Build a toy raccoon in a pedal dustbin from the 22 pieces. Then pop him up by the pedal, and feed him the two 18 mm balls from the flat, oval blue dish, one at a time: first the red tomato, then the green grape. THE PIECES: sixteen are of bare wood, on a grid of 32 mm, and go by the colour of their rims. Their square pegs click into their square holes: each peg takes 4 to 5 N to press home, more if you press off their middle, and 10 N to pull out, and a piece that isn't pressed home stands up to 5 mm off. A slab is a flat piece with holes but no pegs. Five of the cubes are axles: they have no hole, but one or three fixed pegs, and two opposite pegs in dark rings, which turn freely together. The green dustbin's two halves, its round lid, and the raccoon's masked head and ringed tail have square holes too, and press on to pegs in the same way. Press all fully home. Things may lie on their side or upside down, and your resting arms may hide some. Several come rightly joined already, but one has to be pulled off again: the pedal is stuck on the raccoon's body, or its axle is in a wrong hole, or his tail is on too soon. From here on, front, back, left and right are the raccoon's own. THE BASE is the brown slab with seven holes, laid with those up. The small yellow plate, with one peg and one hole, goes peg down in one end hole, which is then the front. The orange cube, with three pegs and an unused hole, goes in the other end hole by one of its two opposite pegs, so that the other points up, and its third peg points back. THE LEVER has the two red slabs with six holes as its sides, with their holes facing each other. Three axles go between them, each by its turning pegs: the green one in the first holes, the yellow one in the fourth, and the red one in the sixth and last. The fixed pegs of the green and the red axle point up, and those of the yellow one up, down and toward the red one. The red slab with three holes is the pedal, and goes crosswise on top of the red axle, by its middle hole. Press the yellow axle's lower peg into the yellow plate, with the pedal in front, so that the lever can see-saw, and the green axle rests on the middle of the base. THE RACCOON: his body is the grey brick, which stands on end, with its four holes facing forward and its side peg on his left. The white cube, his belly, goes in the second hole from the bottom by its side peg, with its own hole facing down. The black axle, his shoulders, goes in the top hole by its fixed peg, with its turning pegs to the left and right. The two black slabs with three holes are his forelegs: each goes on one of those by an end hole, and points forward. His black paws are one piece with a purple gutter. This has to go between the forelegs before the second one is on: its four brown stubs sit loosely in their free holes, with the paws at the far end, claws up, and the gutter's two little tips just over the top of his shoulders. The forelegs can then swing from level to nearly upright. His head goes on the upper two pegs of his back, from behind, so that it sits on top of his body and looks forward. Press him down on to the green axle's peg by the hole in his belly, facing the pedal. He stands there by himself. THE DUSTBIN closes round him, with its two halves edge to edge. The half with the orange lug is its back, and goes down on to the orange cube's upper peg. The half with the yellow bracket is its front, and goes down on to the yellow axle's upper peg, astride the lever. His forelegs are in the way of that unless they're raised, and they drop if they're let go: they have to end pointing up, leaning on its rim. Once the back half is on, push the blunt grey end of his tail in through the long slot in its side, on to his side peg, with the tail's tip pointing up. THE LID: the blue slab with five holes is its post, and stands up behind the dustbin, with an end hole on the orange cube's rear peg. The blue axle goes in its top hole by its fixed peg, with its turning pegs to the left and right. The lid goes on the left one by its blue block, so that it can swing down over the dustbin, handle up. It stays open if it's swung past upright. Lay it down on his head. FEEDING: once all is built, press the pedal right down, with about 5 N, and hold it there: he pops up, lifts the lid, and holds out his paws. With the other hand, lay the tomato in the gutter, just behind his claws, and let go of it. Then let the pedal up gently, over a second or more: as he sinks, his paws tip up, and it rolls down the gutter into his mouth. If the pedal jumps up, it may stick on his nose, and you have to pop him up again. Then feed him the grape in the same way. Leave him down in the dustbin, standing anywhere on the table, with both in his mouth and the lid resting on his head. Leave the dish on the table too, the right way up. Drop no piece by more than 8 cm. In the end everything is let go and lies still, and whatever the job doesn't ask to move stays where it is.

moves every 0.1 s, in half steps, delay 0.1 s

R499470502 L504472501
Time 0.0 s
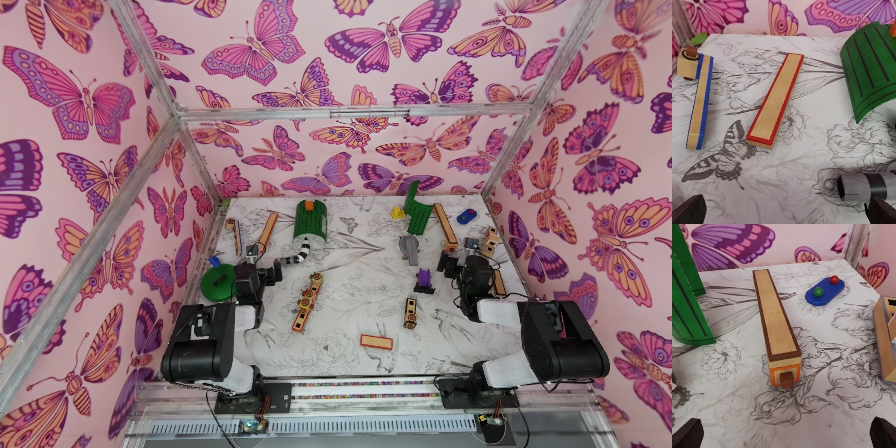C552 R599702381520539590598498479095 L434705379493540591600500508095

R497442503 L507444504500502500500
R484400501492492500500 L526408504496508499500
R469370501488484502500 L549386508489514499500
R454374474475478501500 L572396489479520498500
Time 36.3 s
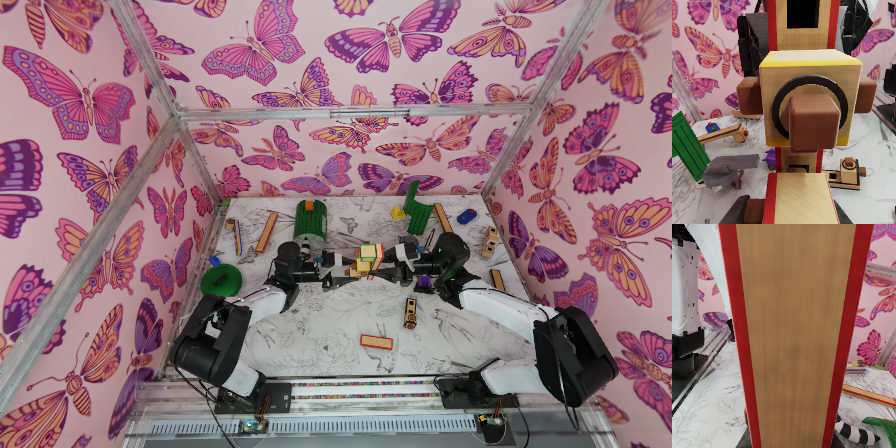C552 R516656343400498497498480598031 L512672349600504503502521402042

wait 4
L500502500
hold
hold
L504502499
L508502498
L511502496
L515500495
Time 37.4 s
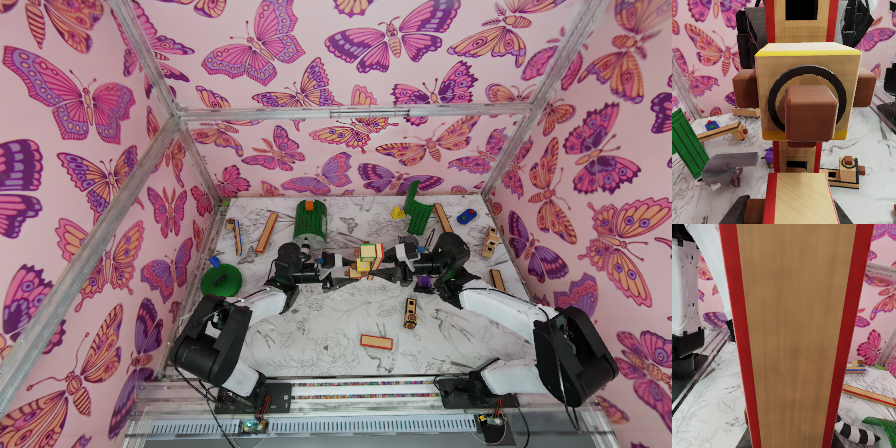C552 R516656343400498497498480598031 L512673349600504504503521402042

L515502495
L516502497
L512502498
L508500498
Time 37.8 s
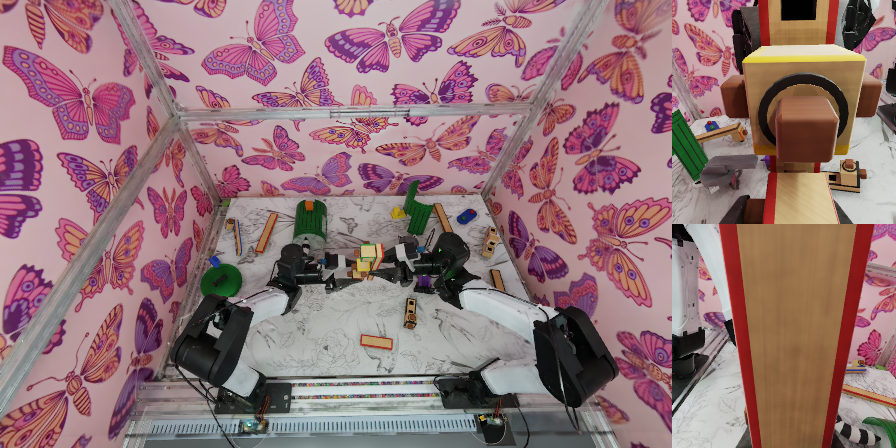C552 R517656343400498497497481598031 L514673348600504504503521402042

L506500498
L504500499
L506500498
L506500498
L506500498
L506500498
L505500496
L504500499
L504500499
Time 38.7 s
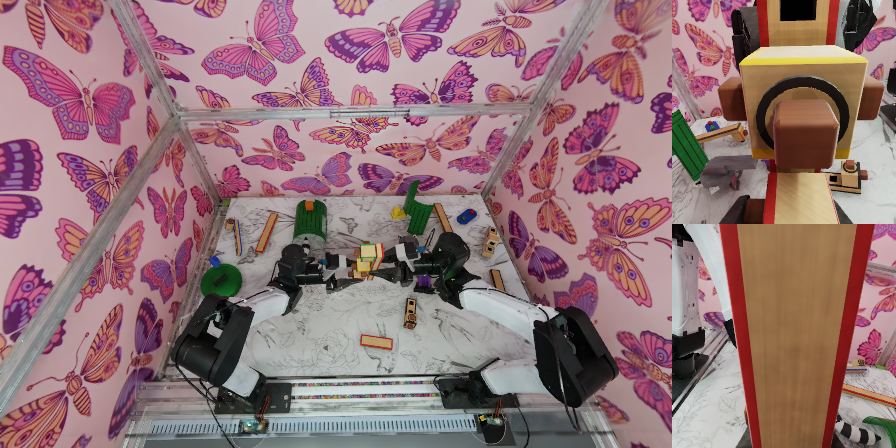C552 R517656343400498497498481598031 L515673348600504505504521402042

L504500499
L504500499
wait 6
R497496497 L504498499
R493496492501498502490 L506500498501500502490
R493494490502496501490 L509498495
R493494490 L511498495501502504490
R490492488505494503490 L513498494
R490490486505494503490 L513496494504502505490
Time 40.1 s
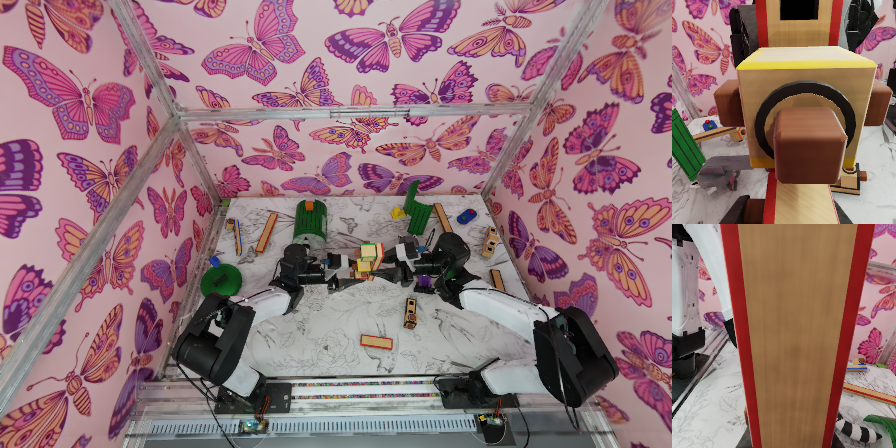C552 R517657343400498497498482598031 L516673348600505504503520402042

R489490485505494503490 L510496493506502505490
R487490483505494503490 L512496490505502503490
R487492483505492503490 L511498488
R485492484505492503490 L509500489
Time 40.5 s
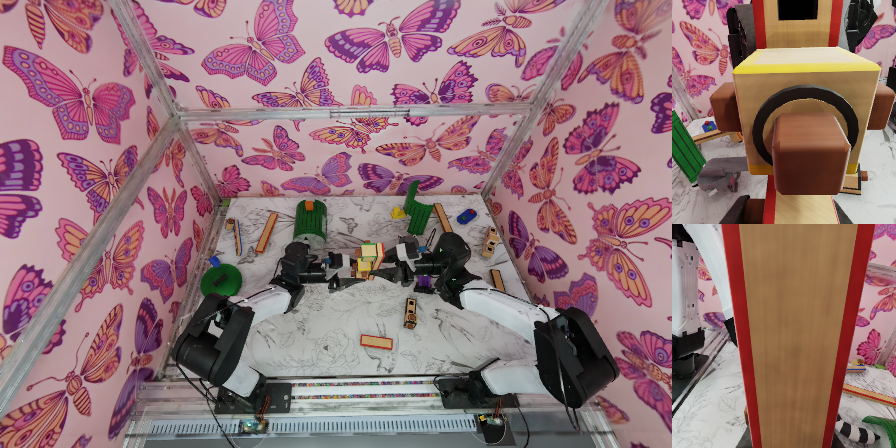C552 R517656343400498497498481598031 L516673348600506504502521402042

R485492484505494503490 L509500489
R485492484503494503490 L509500489
R488494489 L506500494
R494496494502496501490 L501502498501500502490
R494496495 L499502498
R496498499502500501490 L498502501501498504490
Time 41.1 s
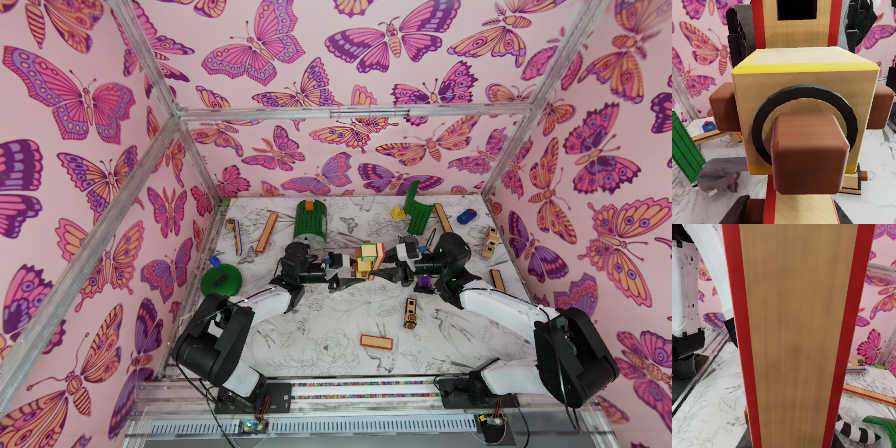C552 R517656343400498497498481598031 L516673348600506503502521402042

R498500501500502500490 L495502504
R499500502 L495502504501496502490
L493504504
L493504504
L495504504
L495504504
L493504504
L495504504
L495504504
L495504504
L494504502
L492504502
L494504502
L494504502
L494504502
L494504502
L494504502
L494504502
L494504502
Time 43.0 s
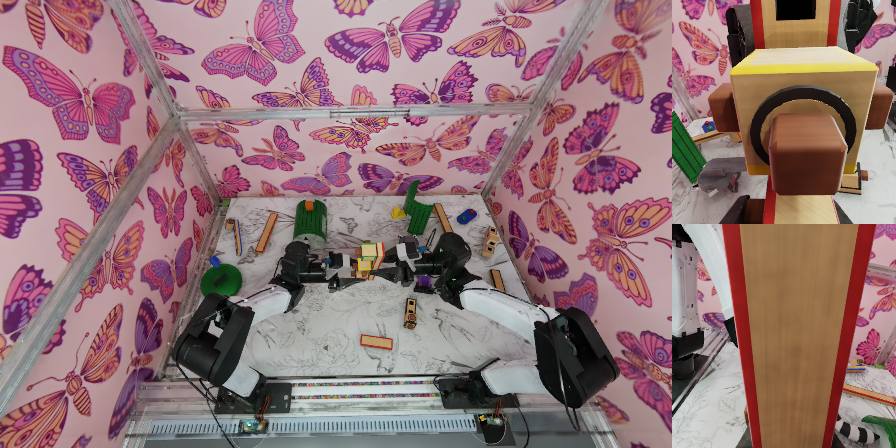C552 R517656343400498498498481598031 L516672348600506503502522402042

L494504502
L496504501
L496504501
L496504501
L496504501
L496504501
L496504501
L496504501
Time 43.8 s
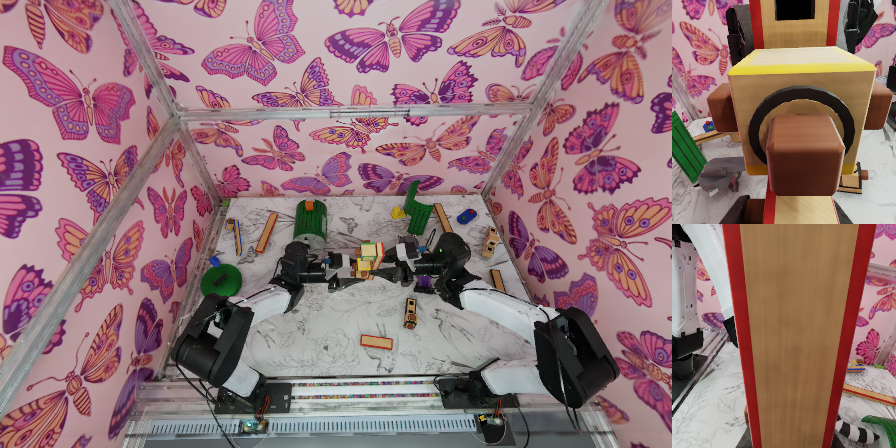C552 R517656343400498498498481598031 L516672348600506504502522403042

L496504501
L498504501
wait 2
L499502502499498502528
L499504502499498502528
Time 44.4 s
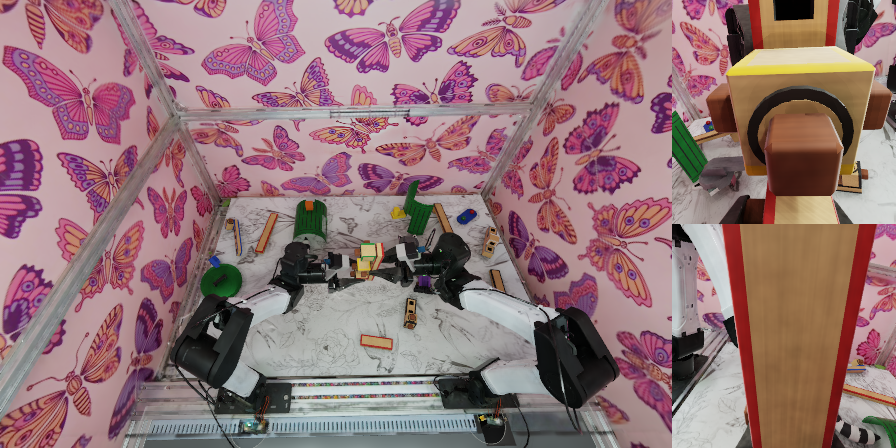C552 R517656343400498498498481598031 L516673348600506504502522403043

L499502502499498502525
L500494500
L499490498
L501486496505504496500
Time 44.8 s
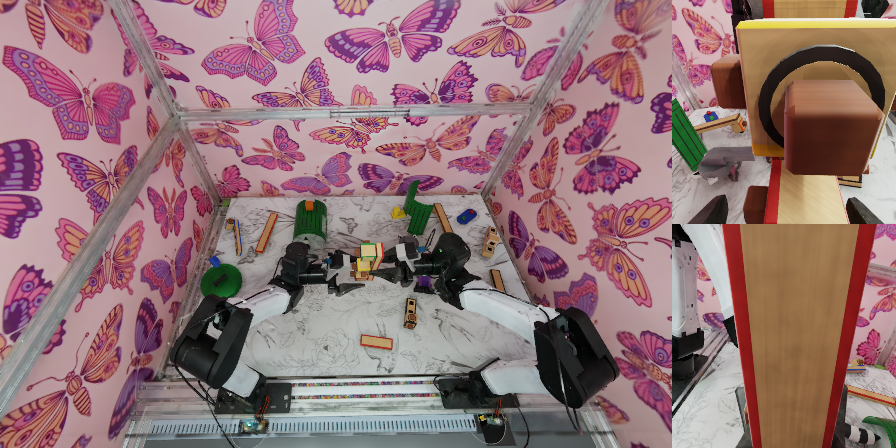C552 R517656343400498498498481598031 L516675349599509506505519402069

L501486496507504496500
L501484496507504496500
L501484496507504496500
L501484496507504496500
L501484496507504496500
L501484496507504496500
L501484496507504496500
L501486496507504496500
L501486496505504496500
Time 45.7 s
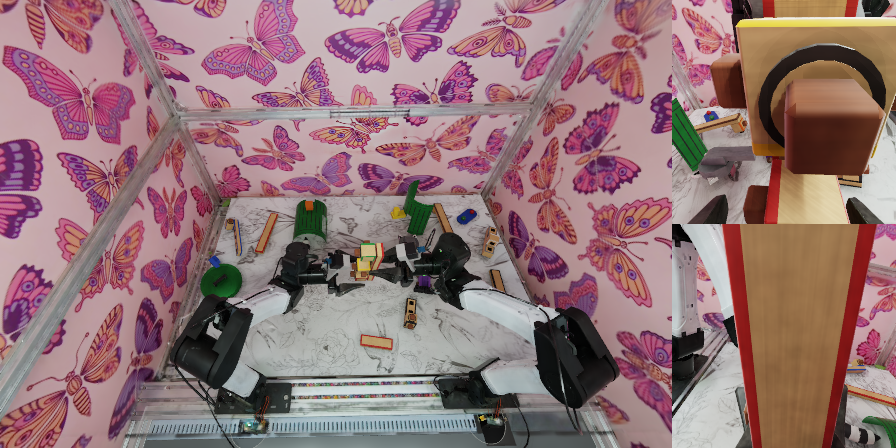C552 R517656343400498498498481598031 L516675349599509506505519402069

L501490498
L501494498
L501494498
L501494498
L499494498
L500494500
L500496500
L501496498
L501496498
L502496499
L500496500
L500496500
L500496500
L501496498
L501496498
L502496499
L475492499499500498487
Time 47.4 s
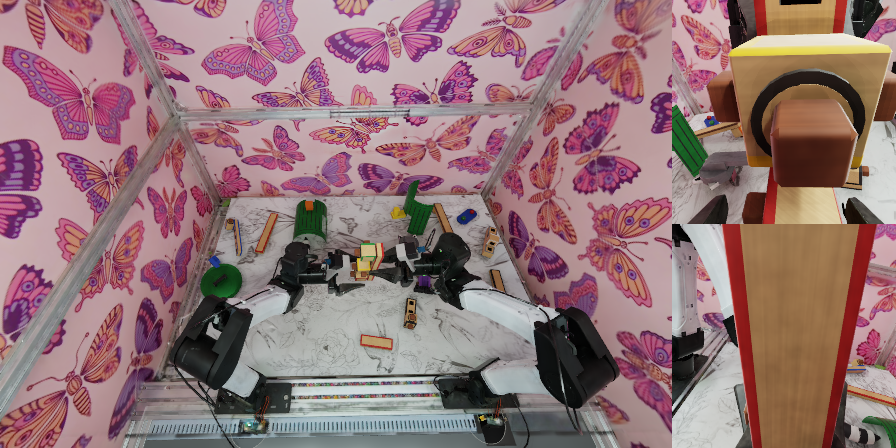C552 R517656343400498498498481598031 L516673349600508505504521402069

L449488499500500500487
L431466494499502498492
L429450486497504497500
L459438475493508496500
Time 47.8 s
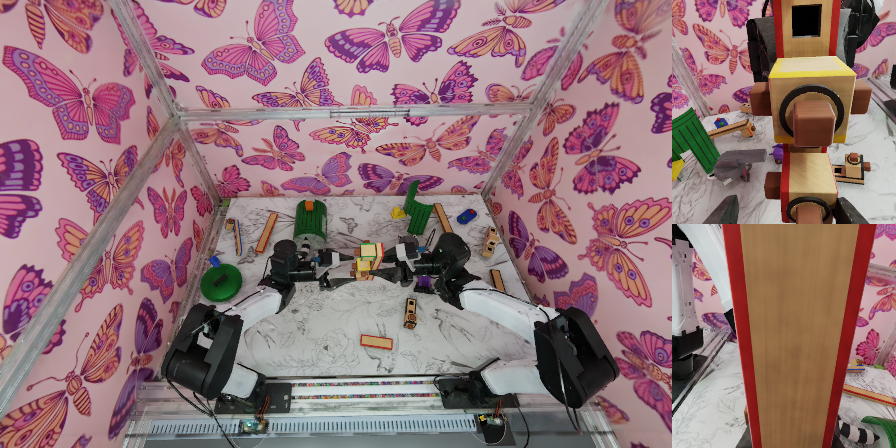C552 R517656343400498498499481598031 L508669349600506507506524403056

L485430471489510497500
L504430474487510498500
L513428479487506498500
L517438480485504498500
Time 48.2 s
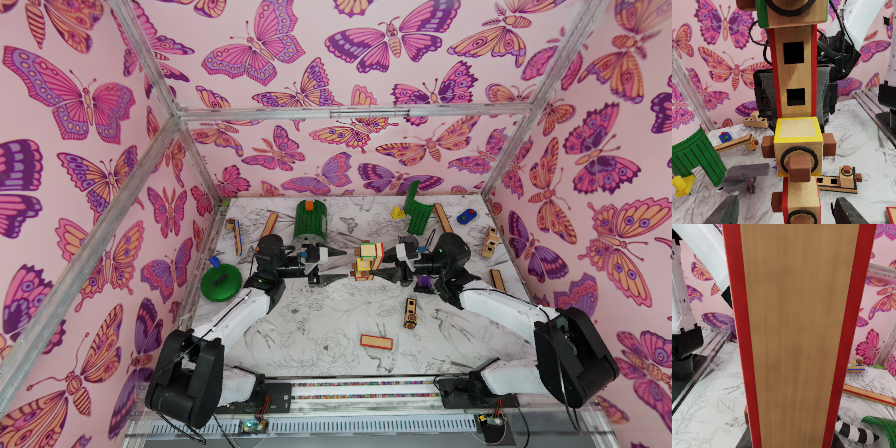C552 R517656343400498498499481598031 L504656346600503505504527404056

L520448483483504499500
L520458490483502499500
L519464494485500498500
L518470497487498498500
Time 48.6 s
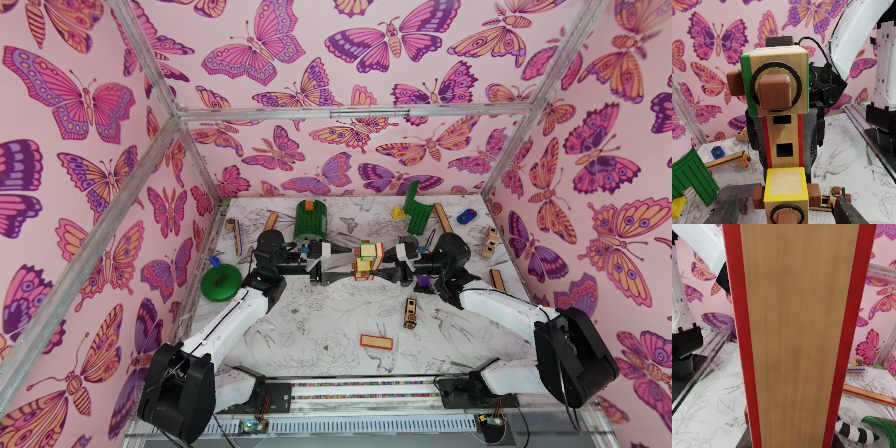C552 R517656343400498498499481598031 L507648342600501500500525403056

L515472500489496499500
L509478503492496500500
L506482506492494500500
L505490509492496500500
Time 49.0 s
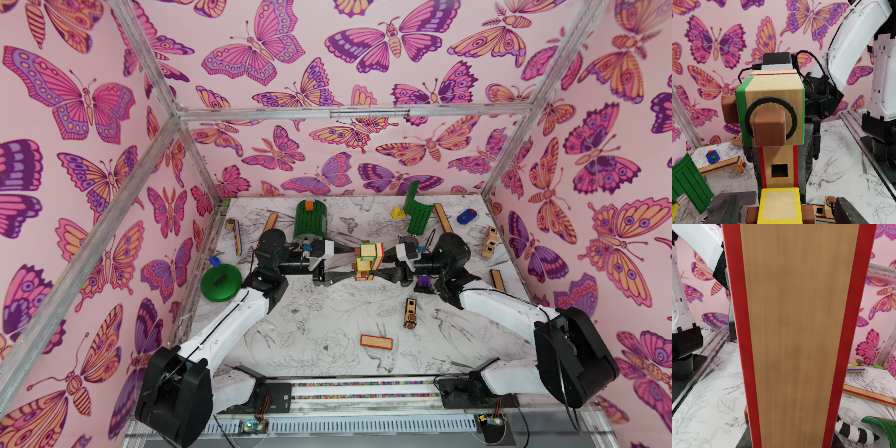C552 R517656343400498498498481598031 L509645340600500500500523403056

L505494509492496500500
L505494509494496500500
L505494509494496500500
L505494509494496500500
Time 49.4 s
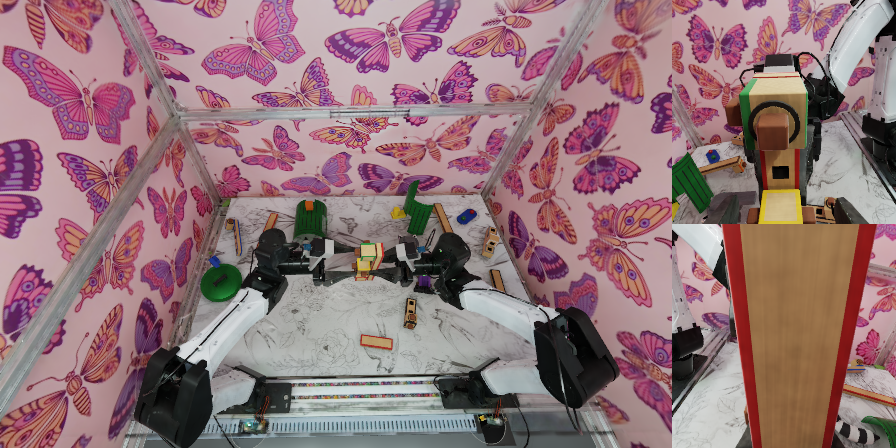C552 R517656343400498498498481598031 L509645340600500500500521402056

L504494507494498502500
L504494507
L504494507
L504492507
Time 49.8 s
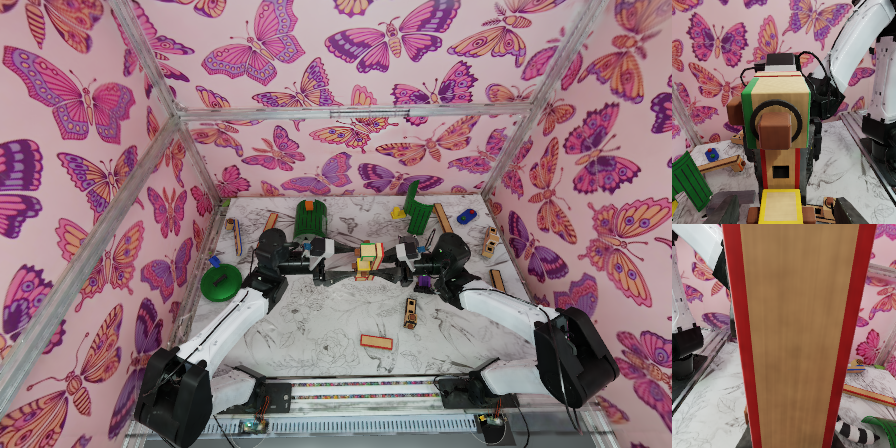C552 R517656343400498498498481598031 L509645340600500500500520402056

L504492507
L504494507
L502498506
L502500506
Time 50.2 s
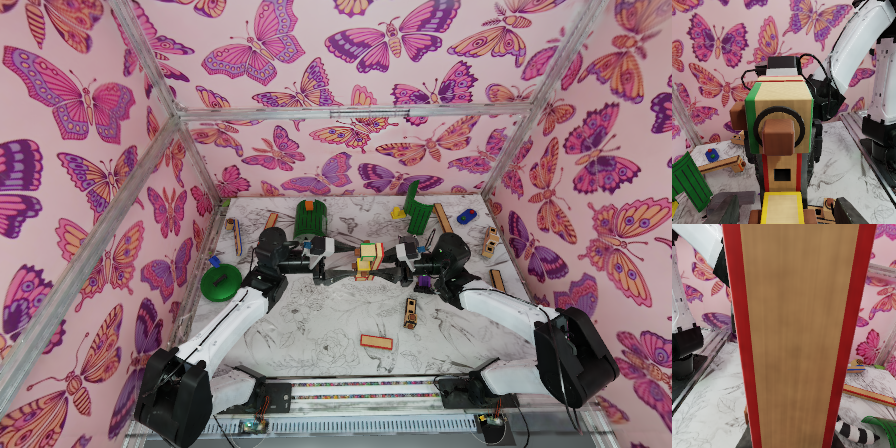C552 R517656343400498498498481598031 L509644340600500500500520402056

L502498506
L504498505
L504498505
L502498506
L502498506
L502498506
L504498505
L504498505
L502498506
L502498506
L519498507
L533498507
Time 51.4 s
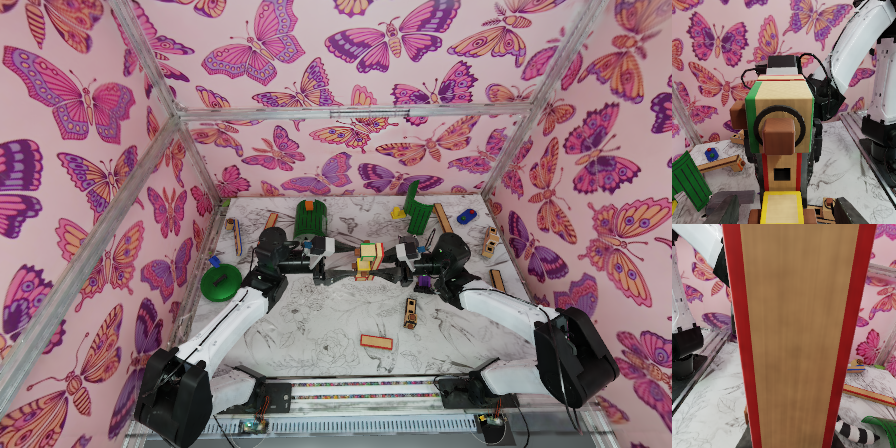C552 R517656343400498498498481598031 L509644340600501500500520402056

L544500507
L541502512497496503500
L532502515497494503500
L526500515499494502500
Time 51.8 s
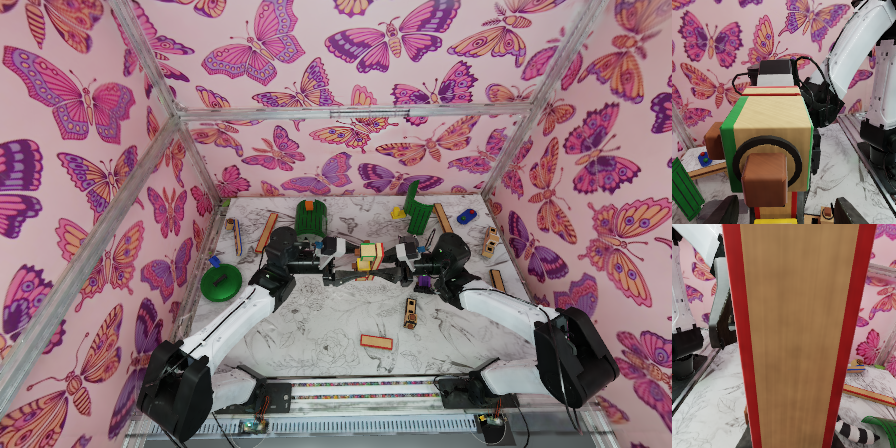C552 R517656343400498498498481598031 L515644340600501499498519402056

L523504514499494502500
L523508514
L521506513
L519506513
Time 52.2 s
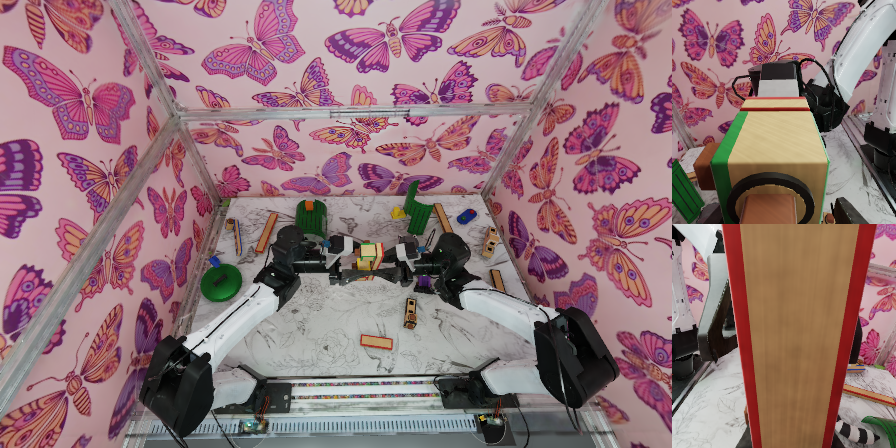C552 R517656343400498498498481598031 L518644340600502500499518402056

L520504511
L518504511
L514502510
L507502510
